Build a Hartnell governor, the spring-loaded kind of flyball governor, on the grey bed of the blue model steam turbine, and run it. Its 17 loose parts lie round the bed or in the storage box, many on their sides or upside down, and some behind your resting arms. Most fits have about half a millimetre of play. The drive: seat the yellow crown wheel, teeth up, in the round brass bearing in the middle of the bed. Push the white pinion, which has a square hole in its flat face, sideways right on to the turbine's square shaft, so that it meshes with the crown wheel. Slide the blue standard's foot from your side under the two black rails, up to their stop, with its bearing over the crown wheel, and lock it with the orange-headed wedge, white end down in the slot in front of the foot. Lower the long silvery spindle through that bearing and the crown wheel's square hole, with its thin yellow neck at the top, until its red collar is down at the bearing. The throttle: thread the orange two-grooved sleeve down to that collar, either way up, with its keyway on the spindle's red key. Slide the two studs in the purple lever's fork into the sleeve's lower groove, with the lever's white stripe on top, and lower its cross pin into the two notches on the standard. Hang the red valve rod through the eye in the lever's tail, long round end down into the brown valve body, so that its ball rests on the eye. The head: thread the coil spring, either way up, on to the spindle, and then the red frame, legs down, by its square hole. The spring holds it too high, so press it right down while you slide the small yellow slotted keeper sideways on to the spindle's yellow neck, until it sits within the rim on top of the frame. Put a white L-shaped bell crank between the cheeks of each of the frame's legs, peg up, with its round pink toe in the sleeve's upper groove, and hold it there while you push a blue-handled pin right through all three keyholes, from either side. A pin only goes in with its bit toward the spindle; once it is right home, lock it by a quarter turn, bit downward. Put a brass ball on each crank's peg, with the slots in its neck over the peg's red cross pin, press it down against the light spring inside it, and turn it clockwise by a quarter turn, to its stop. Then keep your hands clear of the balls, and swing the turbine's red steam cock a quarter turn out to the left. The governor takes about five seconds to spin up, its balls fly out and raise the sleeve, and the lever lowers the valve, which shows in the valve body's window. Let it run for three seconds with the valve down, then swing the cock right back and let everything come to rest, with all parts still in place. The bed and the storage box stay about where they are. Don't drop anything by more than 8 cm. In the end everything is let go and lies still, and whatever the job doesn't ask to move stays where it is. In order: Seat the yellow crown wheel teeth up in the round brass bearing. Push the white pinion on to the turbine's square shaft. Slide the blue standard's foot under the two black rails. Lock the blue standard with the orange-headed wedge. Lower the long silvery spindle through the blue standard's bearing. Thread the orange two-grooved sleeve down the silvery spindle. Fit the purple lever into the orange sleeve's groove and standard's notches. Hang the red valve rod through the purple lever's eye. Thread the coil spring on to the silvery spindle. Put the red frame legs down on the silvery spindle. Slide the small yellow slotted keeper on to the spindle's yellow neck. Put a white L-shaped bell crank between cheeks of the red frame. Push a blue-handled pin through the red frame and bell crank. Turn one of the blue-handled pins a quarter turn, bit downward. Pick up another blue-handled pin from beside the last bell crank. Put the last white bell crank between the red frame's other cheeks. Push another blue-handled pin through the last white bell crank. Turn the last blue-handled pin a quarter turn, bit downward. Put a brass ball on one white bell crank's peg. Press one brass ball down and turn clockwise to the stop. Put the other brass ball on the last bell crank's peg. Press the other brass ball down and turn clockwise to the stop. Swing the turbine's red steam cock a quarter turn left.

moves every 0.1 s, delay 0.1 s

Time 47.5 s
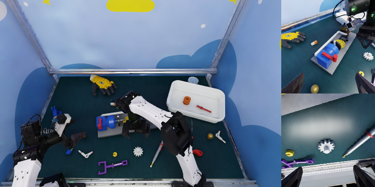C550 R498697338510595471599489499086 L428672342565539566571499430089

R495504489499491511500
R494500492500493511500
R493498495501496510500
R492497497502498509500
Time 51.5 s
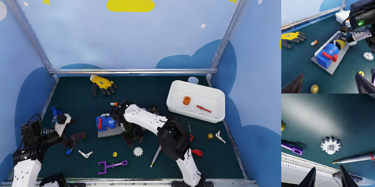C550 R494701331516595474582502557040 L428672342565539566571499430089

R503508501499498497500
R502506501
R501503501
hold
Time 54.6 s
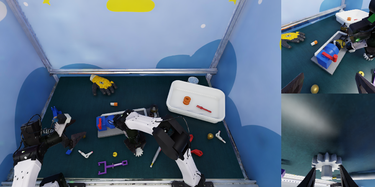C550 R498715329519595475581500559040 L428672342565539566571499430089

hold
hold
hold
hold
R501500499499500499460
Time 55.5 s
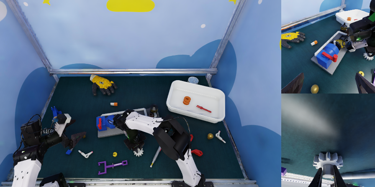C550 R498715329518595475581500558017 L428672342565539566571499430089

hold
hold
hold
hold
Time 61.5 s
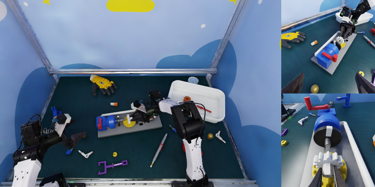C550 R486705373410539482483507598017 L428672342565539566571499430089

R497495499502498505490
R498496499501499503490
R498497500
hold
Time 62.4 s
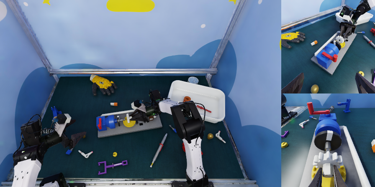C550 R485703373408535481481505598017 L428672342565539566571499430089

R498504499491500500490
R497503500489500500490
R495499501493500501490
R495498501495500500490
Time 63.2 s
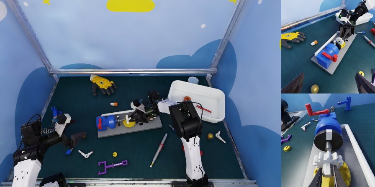C550 R484705372408532478482516597017 L428672342565539566571499430089

R498499502
R498499502
R498499502
R498499502
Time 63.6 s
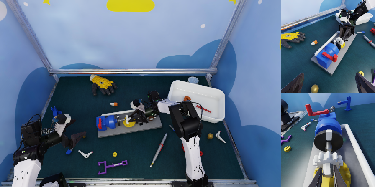C550 R483705372408532478482516597017 L428672342565539566571499430089

hold
hold
hold
hold
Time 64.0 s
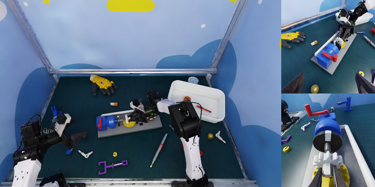C550 R483705373408532477482516597017 L428672342565539566571499430089

R499500500
R498500499501500501490
R497500499
R497500498
R497501498
R497501497
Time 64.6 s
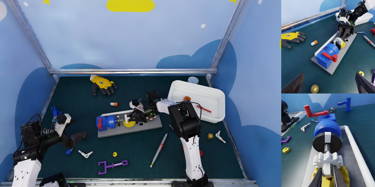C550 R482705373408532477482516597017 L428672342565539566571499430089

R497501498
R497501498
R498501498
hold
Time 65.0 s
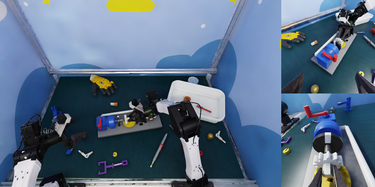C550 R481705372408532477482517597017 L428672342565539566571499430089

hold
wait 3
R499501499505500501490
R500501499508500502490
R500501499511500502490
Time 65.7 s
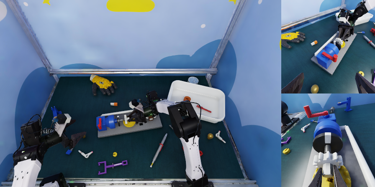C550 R481705372408532477482516597017 L428672342565539566571499430089

R500501499512500503490
R497501499509500502490
R494501498506500501490
R492500497504499501490
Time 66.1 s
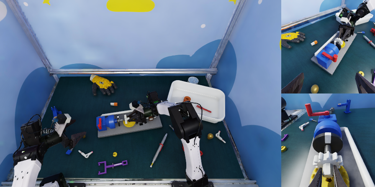C550 R481705372407532480482508598017 L428672342565539566571499430089

R489500496504499501490
R487500496504498501490
R486499496504498502490
R487499496505498502490
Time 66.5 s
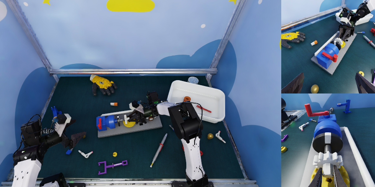C550 R481705372407532480483509598017 L428672342565539566571499430089

R487499496506498502490
R487499496506498502490
R487499496506498502490
R487499496506497502490
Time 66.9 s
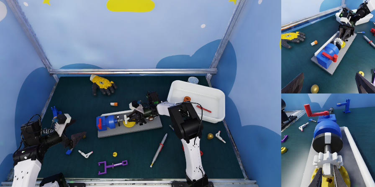C550 R481705372407532481483510598017 L428672342565539566571499430089

R487499496506497502490
R489499497506498502490
R496499498503499501490
R498499498
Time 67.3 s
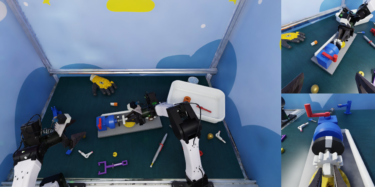C550 R478705371407531481481506598017 L428672342565539566571499430089

R498499498
R498499498
R500499500500500500514
R503499502500501500512
R502499502500501500510
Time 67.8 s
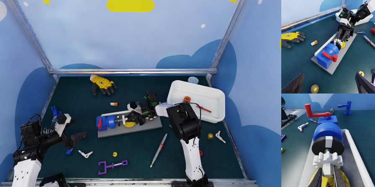C550 R478705371407531480481505598023 L428672342565539566571499430089

R505500503
R505500503
R505500503
R505500503
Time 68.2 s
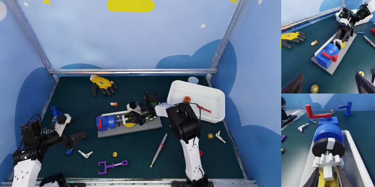C550 R478705371407531480481505598028 L428672342565539566571499430089

R505501503
R505500503
R505500502
R504501502
R503500501
R502500501
R502500501
R502500500
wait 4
R509492502 L492499509494495500460
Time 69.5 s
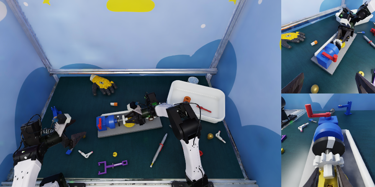C550 R478705371407531480481505598028 L428672342565539566571499430089

R517485504 L483498519489489500460
R525477505 L475496527485485500471
R527472507 L471499530482482500492
R527465503502501500500 L471502525483482500500
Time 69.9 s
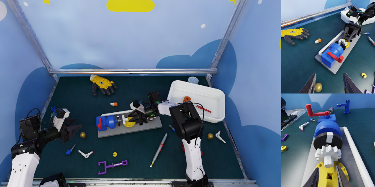C550 R484703373407532482483508598028 L424671348559545567577494436045

R528461499502503500500 L473503521484483501500
R530459497502505500500 L475503518486483501500
R532461496502507500500 L475503518486484501500
R533467493500508499500 L475505518486484501500
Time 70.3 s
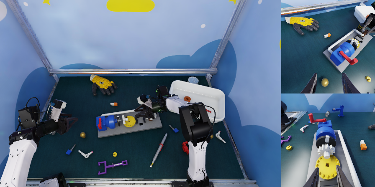C550 R494692375406533488489504599028 L417672355549555567585485450043

R533471491499509499500 L474505518486485501500
R533473489499510498500 L473506518487484501500
R533474487500512498500 L473507517487484501500
R533475487500512497500 L473507516487484501500
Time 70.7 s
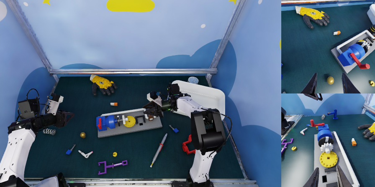C550 R506682373405532499500503600028 L410673361540564565591480463043

R533478486499514497500 L472508516487484502500
R534480486499515496500 L471508516488484502500
R534484483498516496500 L472509515488484502500
R534486481498516496500 L470510515487483503500
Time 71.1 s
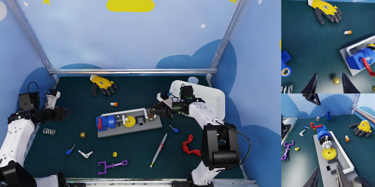C550 R517673368407533513514502599028 L403675366531572562595478478043

R534489479498517496500 L469511516487483503500
R531492479498517497500 L470511514488483503500
R530496477498518497500 L469514514487482503500
R530498475498520497500 L467516514487481504500
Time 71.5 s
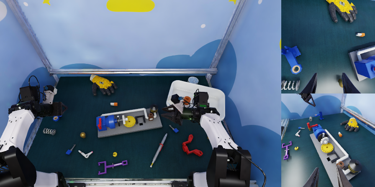C550 R528668360411534529531501595028 L396678372521579557597478494043

R525500480497517497500 L470514512488483504500
R525504479497519498500 L467517512487482505500
R526509478497520498500 L464519513486481505500
R521511482497517499500 L470515510489484504500
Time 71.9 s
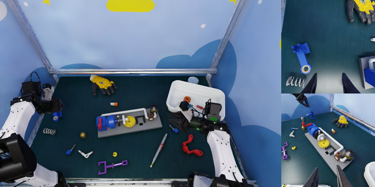C550 R537667352418535546549500587028 L388682377510586550598482511043

R519511483498518498500 L468520508488482505500
R520515484498519499500 L466522507488481506500
R518515487498517499500 L470517508490484506500
R512507495498511499500 L472521506490485506500
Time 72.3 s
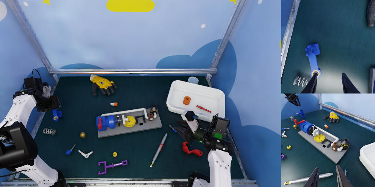C550 R543670344429535560564499577028 L379688381500591542596488526043

R506502502498505499500 L475521502491487505500
R504504504497503499500 L476520503492488505500
R503504504498502499500 L478519503493489505500
R503504504498502499500 L480516503494490504500
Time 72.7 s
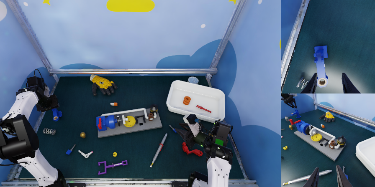C550 R545671342432535564568498573028 L374693383493593535593493537043

R503503504498502499500 L484510502496492504500
R503503503 L488509501497494503500
R502501502 L490510500498496502500
R501499502 L491512501498497502500
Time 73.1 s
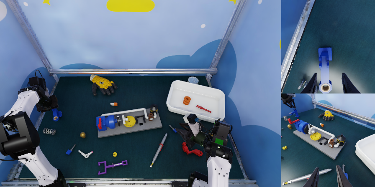C550 R545672343433537565569500572028 L371696384489594532591496541043

L492515501498497502500
R500498501 L492517500497497502500
R500498501 L493518499497497501500
L494517497497497501500
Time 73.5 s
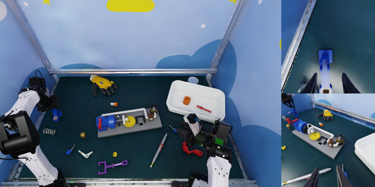C550 R546672343434537565570500571028 L370697386488594533591496542043

L495515496497497501500
L495513495497497501500
L495512496497498501500
L495511495496498501500
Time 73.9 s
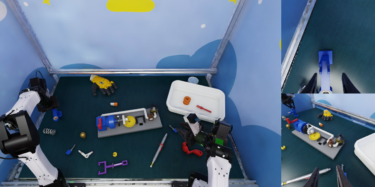C550 R546672343434537565570499571028 L370698386488594533591496542043

L495511495496498501500
L495510495496498501500
L497508496497498500500
L498504497
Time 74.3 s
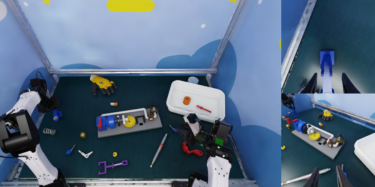C550 R546672343434537565570499571028 L369700385487594531590498543043

L500501498
hold
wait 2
L500509500
L498517501
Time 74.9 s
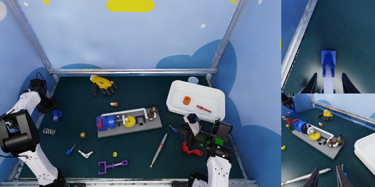C550 R546672343434537565570499571028 L369701385487595530590498544043

L498517502499500500500
L496516506
L496511509
L496509510503500501500
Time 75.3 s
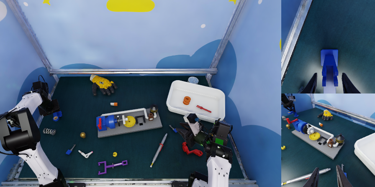C550 R546672343434537565570499571028 L369707384488596527590499544043

L497506508
L497505507
L497505507
L497507507
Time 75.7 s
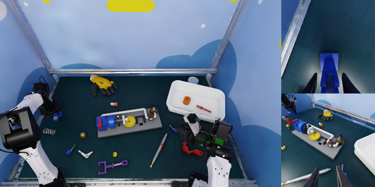C550 R546672344434537565570499571028 L368709385488595527590499544043

L496509507
L496508507
L497505506
L498501505
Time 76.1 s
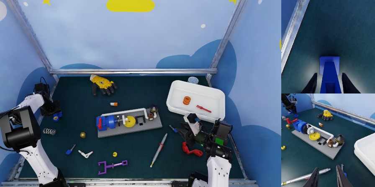C550 R546672344434537565570499571028 L368712386488595527589499545043

L499499505
L499499504
L499499504
L499499504
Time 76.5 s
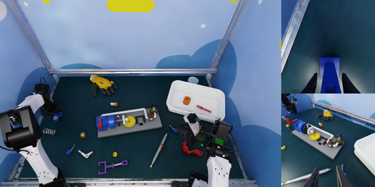C550 R546672344434537565570499571028 L368713386488595528589499545043

L499499503
L499500502
hold
hold
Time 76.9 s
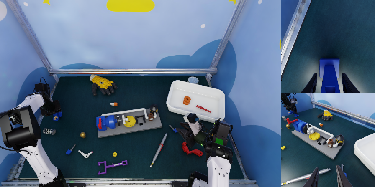C550 R546672344434537565570499571028 L367712387487595529589499545043

hold
hold
L500500500500500500460
L501500500500500500460
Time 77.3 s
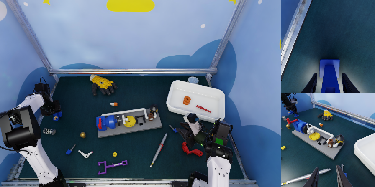C550 R546671344434537565570499571028 L367712387487595529589499545032

L501500500500500500479
L501500500500500500481
L501500500500500500481
L501500500500500500481
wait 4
L503478501500502500490
L506456502
L516437503500506500490
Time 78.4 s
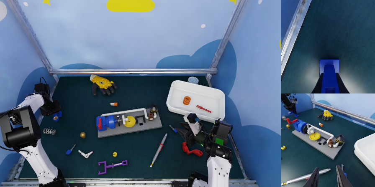C550 R546671344434537565570499572028 L367712386487595528589499545021

L523421507502509501490
L535428508503514501490
L542439505503517501490
L542451503502517500490
